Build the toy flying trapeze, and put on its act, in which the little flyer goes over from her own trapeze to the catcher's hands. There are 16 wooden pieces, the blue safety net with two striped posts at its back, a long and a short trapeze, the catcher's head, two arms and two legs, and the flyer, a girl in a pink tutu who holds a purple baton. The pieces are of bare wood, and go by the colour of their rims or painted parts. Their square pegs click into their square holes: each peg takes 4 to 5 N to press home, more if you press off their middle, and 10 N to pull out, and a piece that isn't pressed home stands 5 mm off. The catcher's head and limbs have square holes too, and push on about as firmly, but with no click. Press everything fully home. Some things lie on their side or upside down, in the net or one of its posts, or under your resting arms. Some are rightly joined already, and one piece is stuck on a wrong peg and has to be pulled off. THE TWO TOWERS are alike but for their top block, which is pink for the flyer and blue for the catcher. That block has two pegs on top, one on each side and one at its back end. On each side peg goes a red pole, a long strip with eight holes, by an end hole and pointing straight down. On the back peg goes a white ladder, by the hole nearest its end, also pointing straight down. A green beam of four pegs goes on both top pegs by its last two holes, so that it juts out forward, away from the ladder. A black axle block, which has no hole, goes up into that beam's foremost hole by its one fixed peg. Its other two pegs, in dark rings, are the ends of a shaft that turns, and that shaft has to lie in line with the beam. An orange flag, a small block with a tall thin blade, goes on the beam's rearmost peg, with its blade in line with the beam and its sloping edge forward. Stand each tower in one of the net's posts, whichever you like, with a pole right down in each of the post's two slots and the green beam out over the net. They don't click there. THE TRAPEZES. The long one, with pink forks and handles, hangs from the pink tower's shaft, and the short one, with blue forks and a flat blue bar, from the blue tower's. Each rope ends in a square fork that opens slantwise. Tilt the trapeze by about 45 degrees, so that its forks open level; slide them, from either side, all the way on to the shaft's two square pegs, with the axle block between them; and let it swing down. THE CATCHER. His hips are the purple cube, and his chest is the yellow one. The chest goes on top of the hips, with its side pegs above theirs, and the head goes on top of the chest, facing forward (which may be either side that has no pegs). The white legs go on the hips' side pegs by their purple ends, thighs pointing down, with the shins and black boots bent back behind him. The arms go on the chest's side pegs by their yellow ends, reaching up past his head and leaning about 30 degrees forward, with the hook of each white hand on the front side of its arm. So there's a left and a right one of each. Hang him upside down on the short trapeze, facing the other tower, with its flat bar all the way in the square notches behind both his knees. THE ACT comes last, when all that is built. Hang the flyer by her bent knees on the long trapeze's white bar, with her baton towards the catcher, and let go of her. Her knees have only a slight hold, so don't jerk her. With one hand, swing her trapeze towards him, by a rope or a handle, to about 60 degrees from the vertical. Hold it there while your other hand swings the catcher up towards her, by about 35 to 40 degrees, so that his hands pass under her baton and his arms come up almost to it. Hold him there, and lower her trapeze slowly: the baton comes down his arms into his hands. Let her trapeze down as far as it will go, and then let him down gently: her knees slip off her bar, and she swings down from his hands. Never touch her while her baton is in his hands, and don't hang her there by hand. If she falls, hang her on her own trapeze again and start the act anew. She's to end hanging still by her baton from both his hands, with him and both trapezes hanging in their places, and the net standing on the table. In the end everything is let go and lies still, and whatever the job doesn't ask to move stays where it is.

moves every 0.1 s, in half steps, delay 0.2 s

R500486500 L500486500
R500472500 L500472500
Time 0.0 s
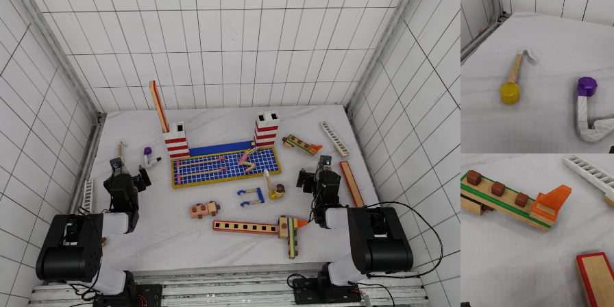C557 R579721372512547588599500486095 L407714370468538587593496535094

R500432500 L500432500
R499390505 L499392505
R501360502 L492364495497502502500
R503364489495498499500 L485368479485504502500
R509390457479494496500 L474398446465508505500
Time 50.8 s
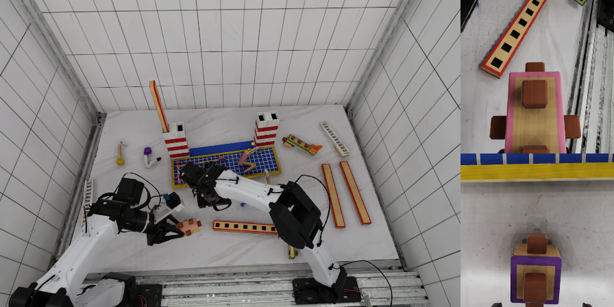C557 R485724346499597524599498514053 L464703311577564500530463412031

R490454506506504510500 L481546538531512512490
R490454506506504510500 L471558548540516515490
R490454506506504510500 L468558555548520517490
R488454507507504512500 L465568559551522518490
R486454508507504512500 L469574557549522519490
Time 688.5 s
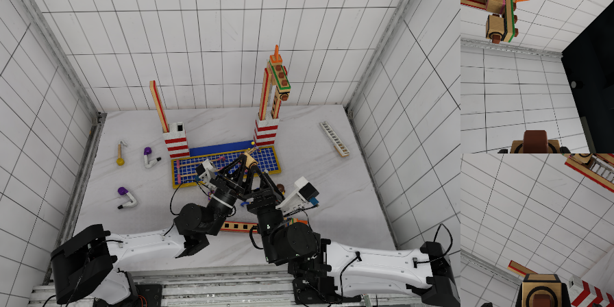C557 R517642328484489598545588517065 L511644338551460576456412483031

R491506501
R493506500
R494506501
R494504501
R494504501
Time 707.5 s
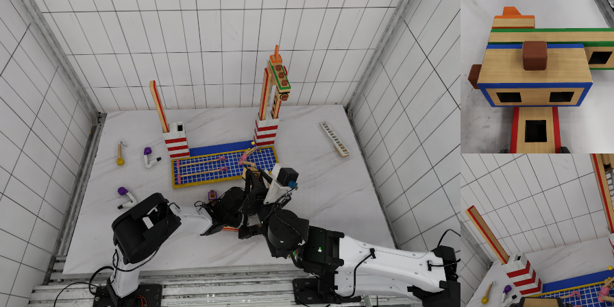C557 R514646329473506596591534524031 L532729321584554494494498400031

R497512483507490442490 L508456505505502490490
R497510483506490445490 L507458503504502491490
R497512483506488445490 L507462503505502492490
R498512485508488444490 L507464503503502493490
R496516486508488444490 L507464503503502493490
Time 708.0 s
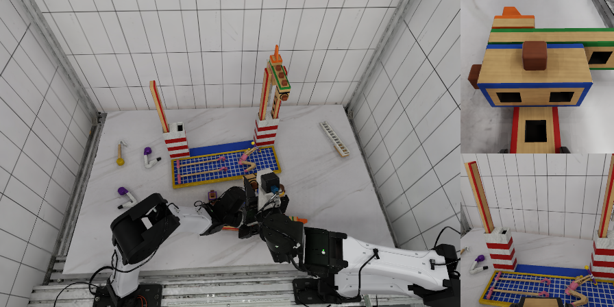C557 R513650326468514594594496532031 L533727321584553494494499400031

R495516484509488445490 L507464503505502492490
R493516485509486445490 L505466501505502492490
R491516485509486445490 L504466502503502493490
R489518486509486445490 L504468502503502493490
R489520486509486445490 L505468501503502493490
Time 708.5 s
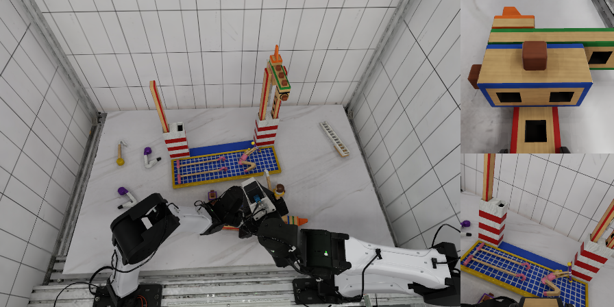C557 R512654323466520592586467539031 L533727321584553494494499400031

R490522487509484445490 L505468501503502493490
R492522486511484444490 L505468501503502493490
R490522487510482447490 L504466502505502492490
R489522486510482447490 L504468502503502493490
R489522486510482447490 L504470502503502493490
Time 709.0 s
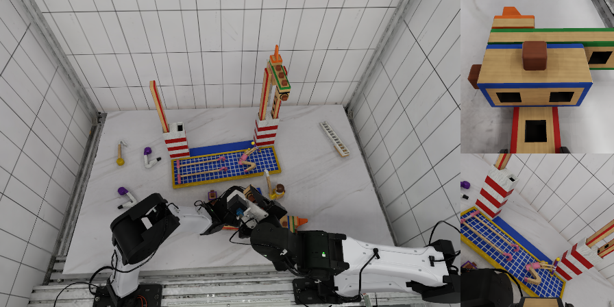C557 R510660320464529589562436546031 L533726321585553495494499400031

R489522486510482447490 L503476501501502495490
R490524487510480447490 L503480501
R490524487511480449490 L503480501
R492526486511478449490 L503480501
R492528486511478449490 L503480501
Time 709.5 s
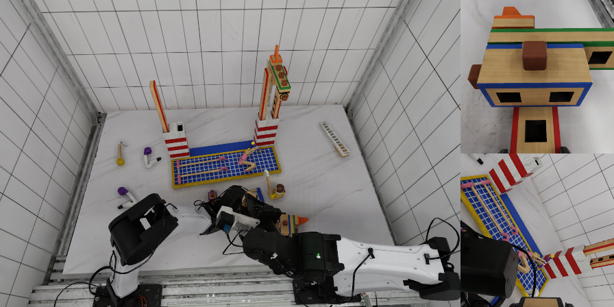C557 R509665318464536586535420548031 L533725322585552495494500400031

R494530487510478447490 L503480501
R494532487510478447490 L503482501
R499534487508476448490 L503484498
R504532488508476448490 L501492497
R514526489507478454490
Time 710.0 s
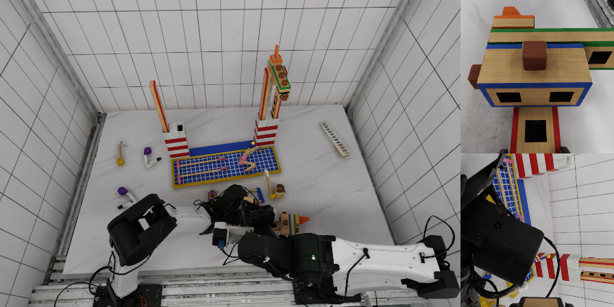C557 R508671316463544582498412547031 L534723322586551495493501400031

R524522490507480458490
R531514493506484471490
R536506494504490479490
R527506498503496486490 L494502501497500502490
R516510500503498489490 L489506505492500502490
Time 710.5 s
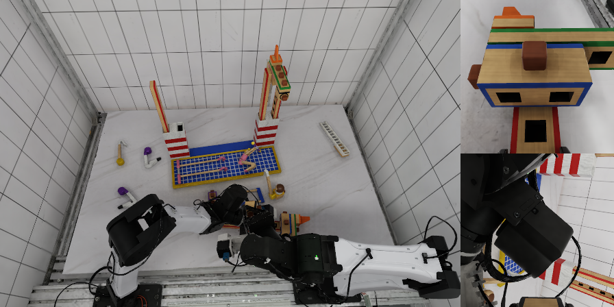C557 R512673314462548579478413543031 L534723321586551494493501400031

R508512502502500492490 L477510505481498507490
R505510501503502493490 L467512508469494510490
R505508501 L465508507460492511490
R507506503 L469500503453492508490
R507506503 L481482500450494502490
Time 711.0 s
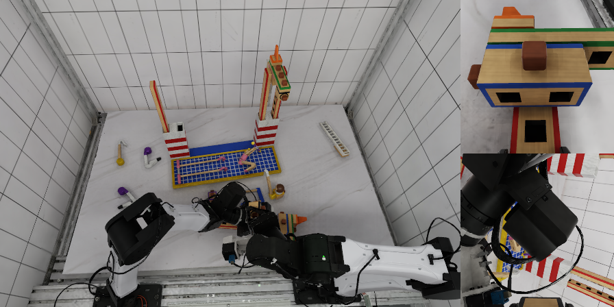C557 R513674313463549579474413542031 L529724322584553489496486401031

R504506502 L490466499447494497490
R504506502 L501440506453496489490
R504506502 L506424510461496482490
R505506504 L510420513467498480490
R504506502 L508414514478500479490
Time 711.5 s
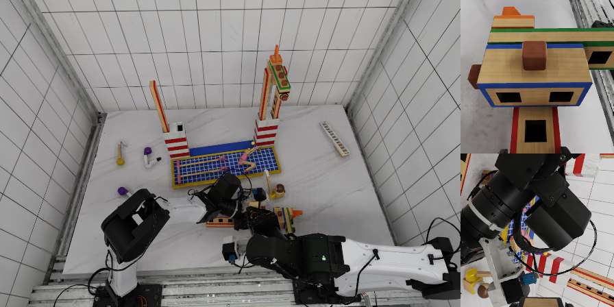C557 R513674313463549579474413542031 L529716324587544480499461408031

R504506502 L507408519487500475490
R504506502 L504402521493500474490
R504506502 L491400524500502474490
R504506502 L482406525505502474490
R504504502 L476418522507502477490
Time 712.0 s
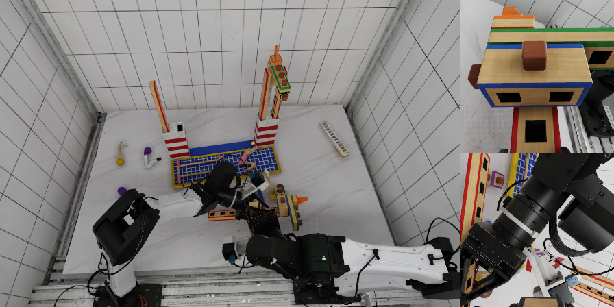C557 R513674313463549579474413542031 L530699328593530478494454411031

R504502502 L480440517506502482490
L476464510506502487490
L472480508505502492490
L467488508506500494490
L468496505
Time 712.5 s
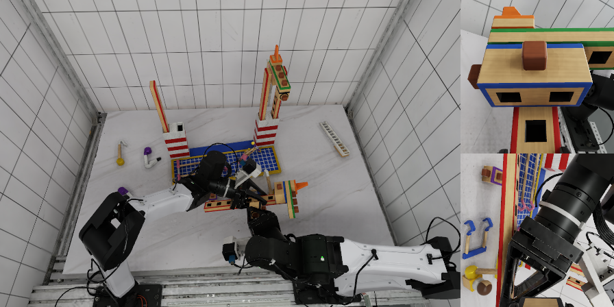C557 R514674314464549580473413542031 L525687331595521478489458410031

L471506502
L477512500503500498490
L477518500
L477520500
L478516502
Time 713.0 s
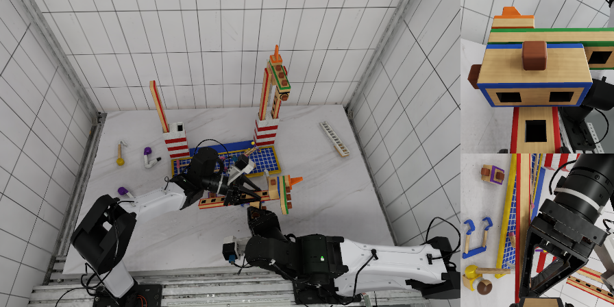C557 R514674314465549580474413542031 L521686331596519479488459410031

L482512502
L487512501
L491514501
L492516502
L492516502
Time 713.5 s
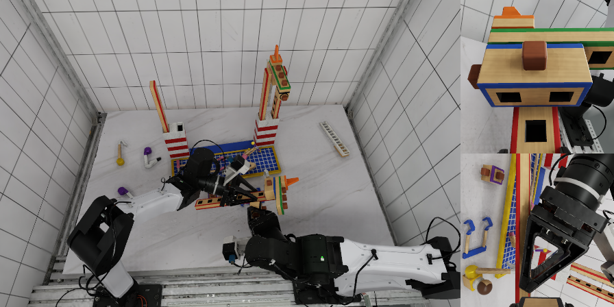C557 R514674314465549580474413542031 L519686331596519478488459410031

L492516502
L492516502
L492516502
L492516502
L495512503
L499506503
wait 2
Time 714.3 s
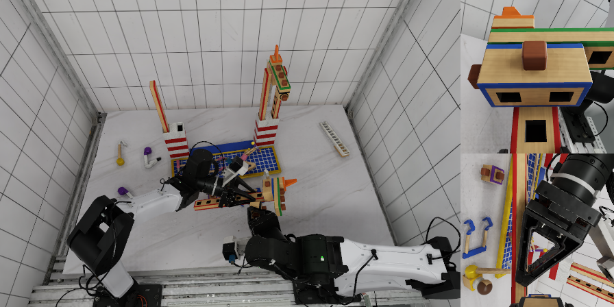C557 R514674314465549580474413542031 L518687331596519479488459409031

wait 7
L500504500
R506498499498498501490
R513496499 L500500500
R518494498498496501490
R515494498
R513496499497494499490
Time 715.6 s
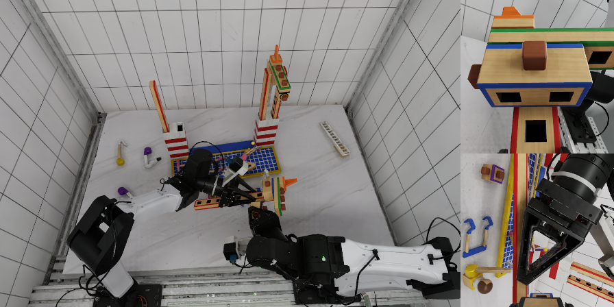C557 R515674314464549580474413542031 L519687331596519479488460409031

R512500497496494498490
R511500498496494498490
R511500498
R509502499
R506502499
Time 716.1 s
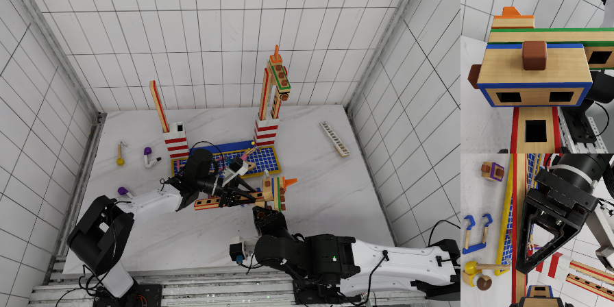C557 R518673313462549579474413541031 L519687331596519479488460409031

R504502500
hold
hold
hold
hold
